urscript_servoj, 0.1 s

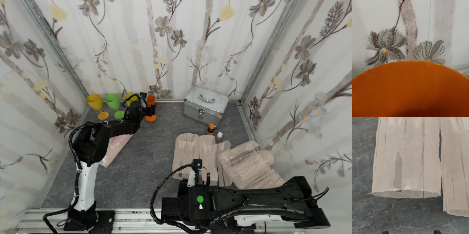R joints 90 69 59 -78 43 96, 113 -125 188, 67 0 -74, -9 -99 -8, 36. L joints -19 132 84 34 -3 -1, 604 100 127, 92 -29 -25, -30 -96 0, 78. Camera -55 -62 797, 63 -1 -78, -1 -100 0
servoj([1.5638, 1.2014, 1.0289, -1.3570, 0.7426, 1.6793]) # right
rq_move(158) # right
servoj([-0.3397, 2.2986, 1.4666, 0.6015, -0.0591, -0.0133]) # left
rq_move(43) # left

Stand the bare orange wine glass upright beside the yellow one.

rq_move(157) # right
servoj([-0.3395, 2.3330, 1.4453, 0.7210, -0.0288, -0.0011]) # left
rq_move(81) # left
